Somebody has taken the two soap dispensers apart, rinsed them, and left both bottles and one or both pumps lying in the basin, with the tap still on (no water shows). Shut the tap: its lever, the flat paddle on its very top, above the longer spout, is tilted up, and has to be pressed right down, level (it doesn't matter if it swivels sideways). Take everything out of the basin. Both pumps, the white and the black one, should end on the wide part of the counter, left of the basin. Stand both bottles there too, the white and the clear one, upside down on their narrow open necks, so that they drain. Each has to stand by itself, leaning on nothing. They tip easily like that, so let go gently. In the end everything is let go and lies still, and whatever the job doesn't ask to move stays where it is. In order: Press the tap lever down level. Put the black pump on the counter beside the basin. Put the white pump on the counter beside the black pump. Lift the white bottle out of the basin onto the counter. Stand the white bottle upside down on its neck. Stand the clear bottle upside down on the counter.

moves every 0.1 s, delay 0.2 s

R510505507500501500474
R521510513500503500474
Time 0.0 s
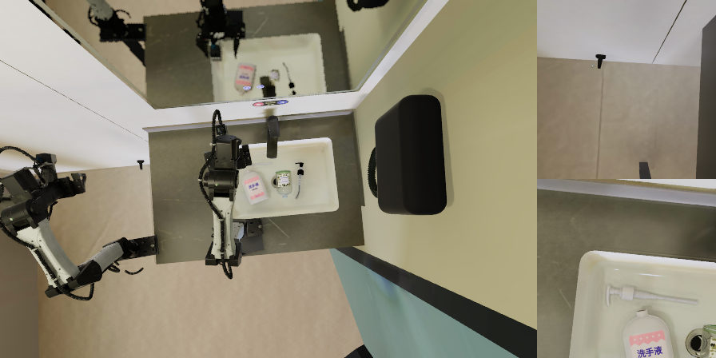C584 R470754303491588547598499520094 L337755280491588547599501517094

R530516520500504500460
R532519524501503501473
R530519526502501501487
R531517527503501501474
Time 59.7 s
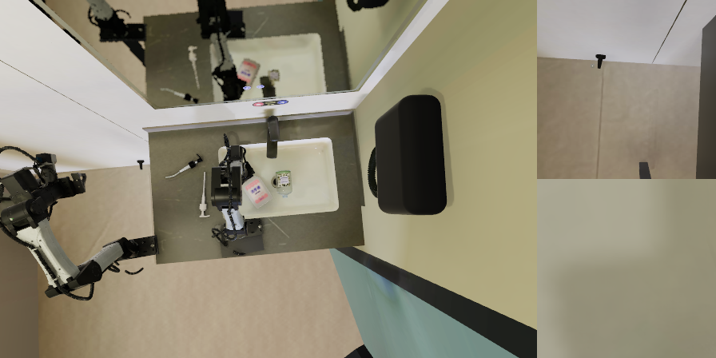C584 R478858293518598496581488558023 L337755280491588547599501517094

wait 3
R500488499
R500477499
R500462498
R501450499499500499490
R501450498
R501454498497500499490
R501467498
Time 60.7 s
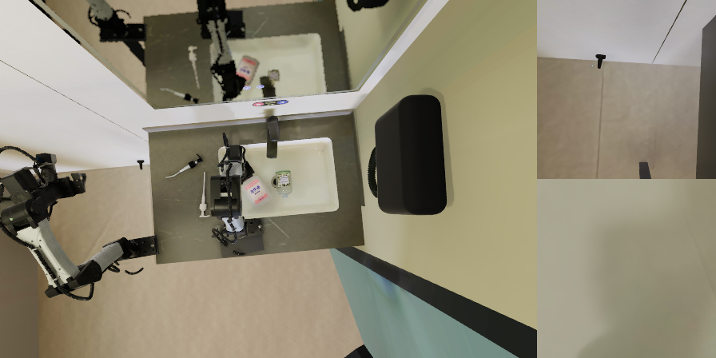C584 R478849292517599498581487557023 L337755280491588547599501517094

R501478499
R501486500
R501488504
R501488507
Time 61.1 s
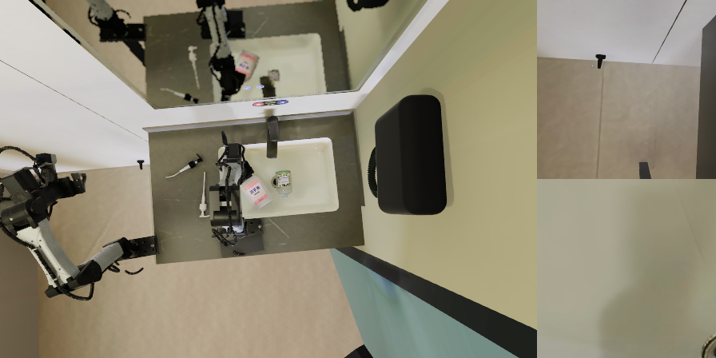C584 R478842291517598495581489558023 L337755280491588547599501517094

R501488508
R501489508
R501492506
R501496502
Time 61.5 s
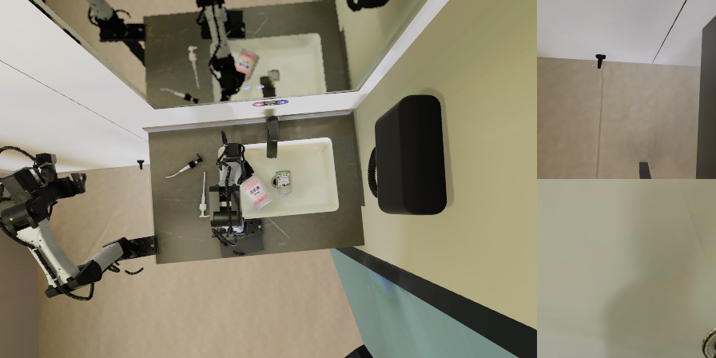C584 R478840291517598494581489558023 L337755280491588547599501517094

hold
hold
hold
hold
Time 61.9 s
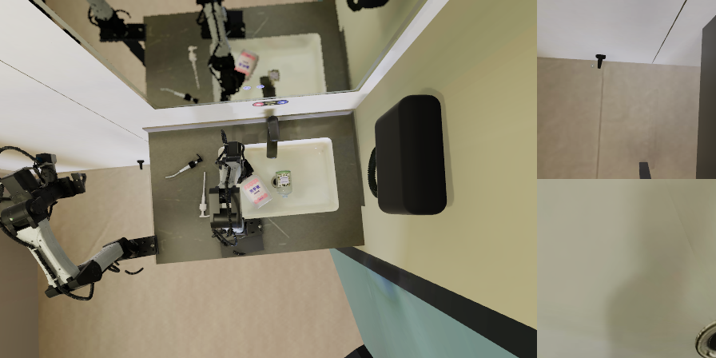C584 R478839292517598495581489558023 L337755280491588547599501517094

hold
R500491501499503501490 L512501497502500498500
R498482501498507503490 L524503494505500497500
R495475500496510505490 L536504490508499495500
R490475497494513507490 L542501488511498494500
R487479492491513509490 L538499491512496494500
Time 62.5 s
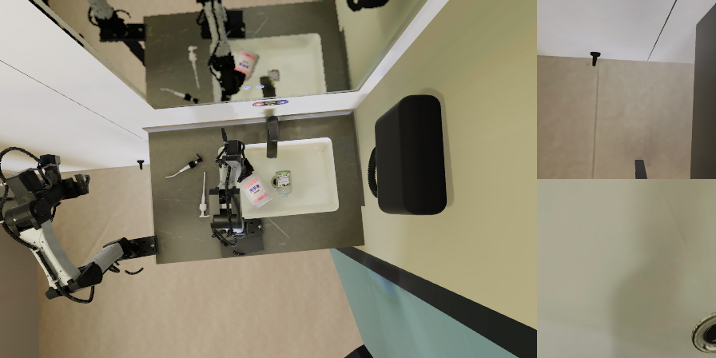C584 R479835293517598494582489555023 L341756279494588547599499515094

R482483488489515511490 L536500493512495493500
R479485487488516512490 L535503494512494493500
R478489487488516512490 L531502495512493493500
R474491487486517514490 L531501495513493492500
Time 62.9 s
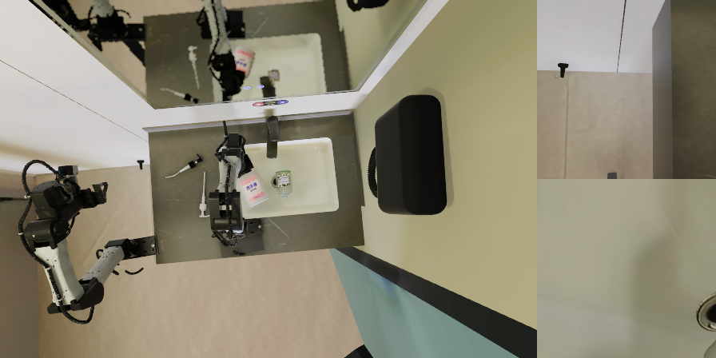C584 R477827295511599490589494546023 L356758274501584555599491512094

R470493487484519515490 L531500495514492492500
R473497487485516513490 L524500498512492493500
R469497487484518514490 L523500498512491492500
R465495487483520516490 L524500499513489491500
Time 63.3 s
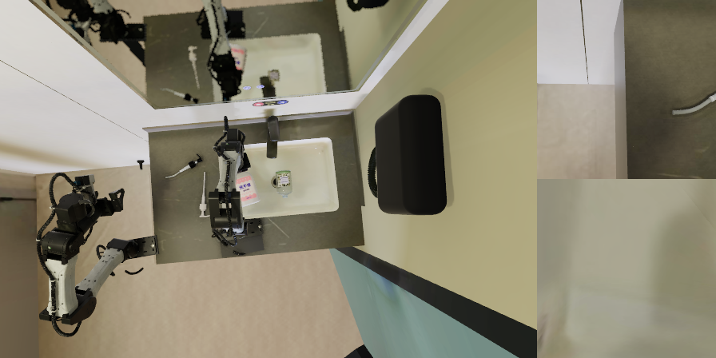C584 R472822295500599483594505533023 L370761269508578562598484508094

R460493490481523518490 L529502496514491490500
R457492491481524519490 L529500496515490489500
R455491490480524519490 L524498499515488489500
R454491489479524519490 L523498500515487488500
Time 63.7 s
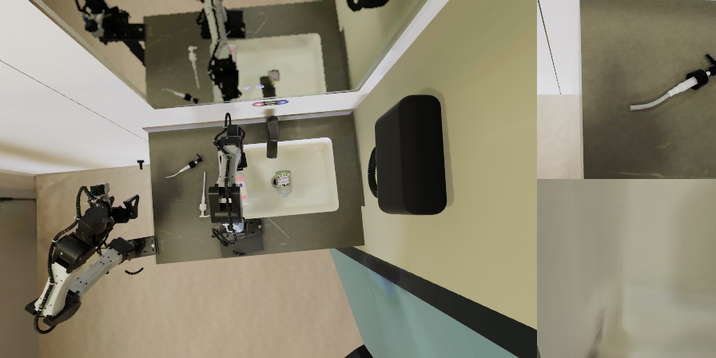C584 R465820296486596476597518515023 L382764264515573567597477504094

R452489490479524520490 L522499500515487488500
R452488491479525520490 L522499499516487488500
R452487492479525521490 L521498500516488487500
R451486493478525521490 L521497500516488487500
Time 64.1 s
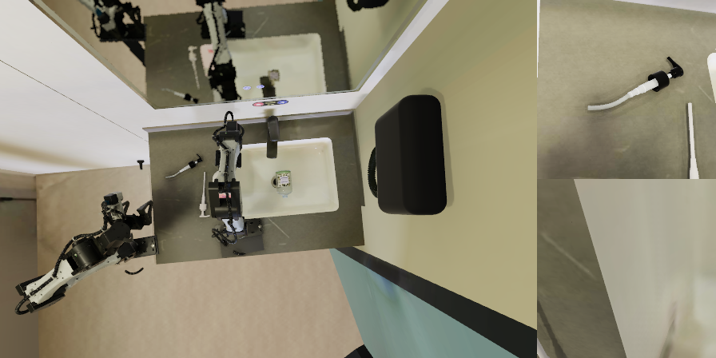C584 R456817296468590471595531492023 L393767260520565574595469501094

R451485495478525521490 L520497502515488487500
R451484497478526522490 L521498502515489488500
R451482499478526522490 L518500504514489489500
R452482501478526523490 L515500504513491490500
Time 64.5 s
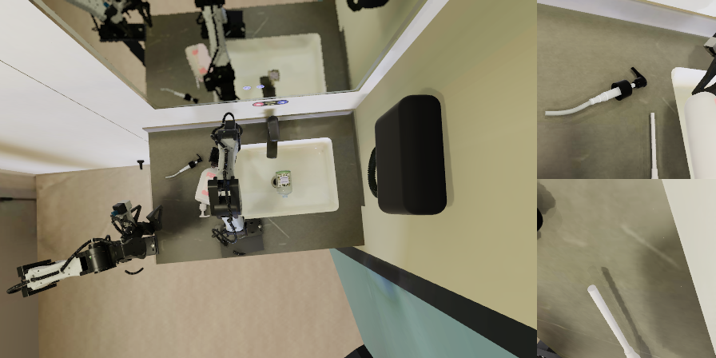C584 R446813296450581469586541469023 L401768257524554581592460500094

R453482502478525523490 L510497507511491491500
R456484503480523522490 L507496508510492492500
R463487502482520520490 L503495508508493494500
R467488501484517519490 L501497506507495496500
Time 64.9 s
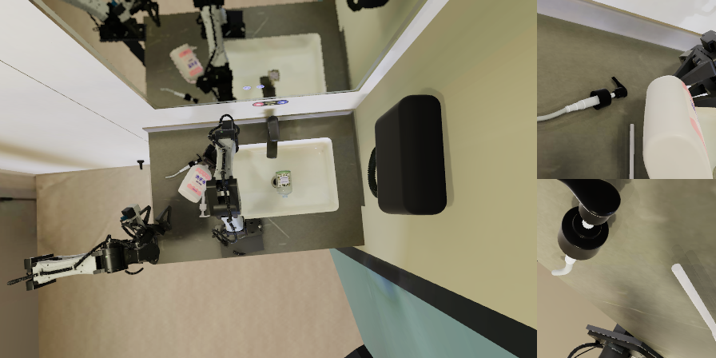C584 R437808298434570472571545446023 L408771257523546586589455500094

R471488502486515518490 L501498505506496497500
R473487502488513517490 L500499504506496498500
R474486502490512516490 L500499504506496499500
R477486501492510515490 L499498504505497499500
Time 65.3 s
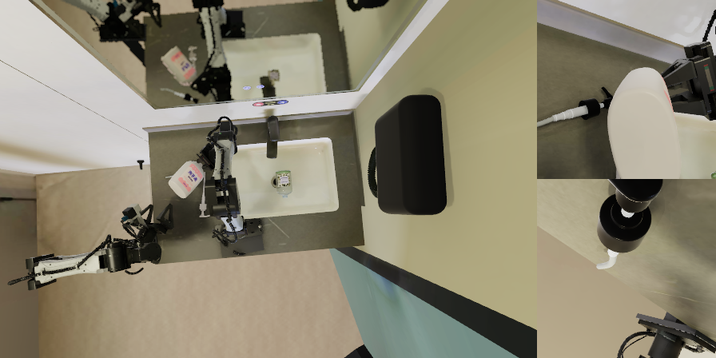C584 R431807299425561475559544432023 L409771258523542588587450501094

R478485501493509516490 L499499504505497500500
R478483502493509516490 L499500504505497500500
R478483501493509516490 L498500504505497501500
R480485500494507515490 L498500503505497502500
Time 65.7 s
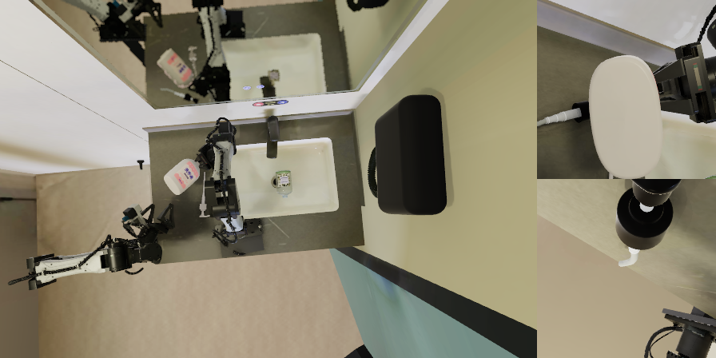C584 R429806300421557478551542425023 L410771259523540588585448501094

R483486499496505514490 L497499503504497502500
R485487499497503513490 L496499503504497503500
R486488498497502513490 L496499503504497503500
R486487497498501513490 L496499502504497503500
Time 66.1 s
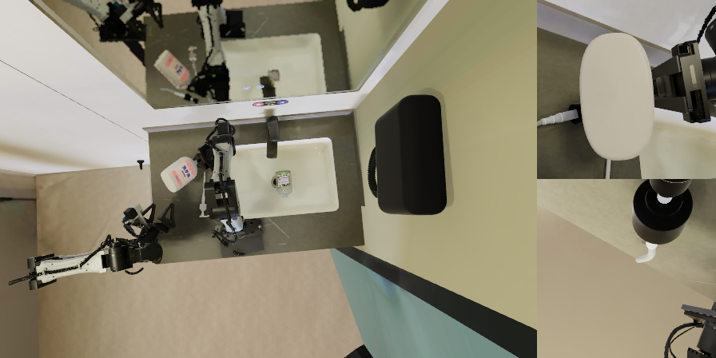C584 R427805301418554481546541421023 L410771259523539589585447501094

R486487497498501513490 L497500502503498502500
R487488497498501512490 L498500501502499502500
R490489499498501510490
R493490500499501508490
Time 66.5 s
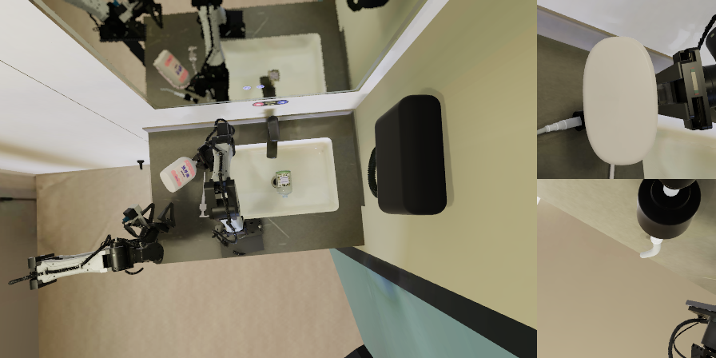C584 R426805300417552481544542421023 L410771259521537590586448501094

R495491501499501506490
R497494500500501504490
R498497500
hold
